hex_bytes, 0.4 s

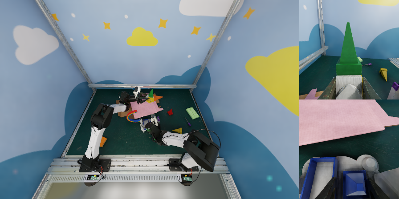R 36 746 346, -11 59 80, 99 2 13, 46. L -10 602 521, 99 -14 6, 5 -8 -100, 38. Camera 800, 1 78 63, 100 -2 0

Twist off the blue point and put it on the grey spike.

80380667D7EF7DC7E78158017F87FC800800800FFF
